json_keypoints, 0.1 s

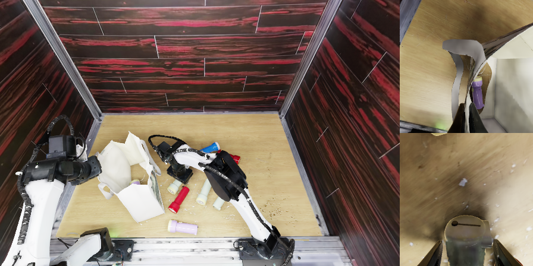R 296 32 17, 0 0 -100, -55 -84 0, 60. L 233 325 234, 48 -3 -88, 36 -90 23, 4. Camera -119 -59 886, 63 0 -78, -1 -100 -1
{"right": {"points": [295.9, 33.0, 136.7, 318.1, 65.8, 16.6, 274.3, -0.9, 16.8]}, "left": {"points": [175.5, 328.7, 339.5, 237.4, 314.5, 237.0, 228.8, 336.0, 231.6]}}

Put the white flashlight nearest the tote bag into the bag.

{"right": {"points": [296.0, 33.0, 136.6, 318.2, 65.8, 16.5, 274.4, -0.8, 16.7]}, "left": {"points": [175.4, 328.6, 339.5, 236.7, 316.2, 236.6, 229.4, 334.3, 232.0]}}
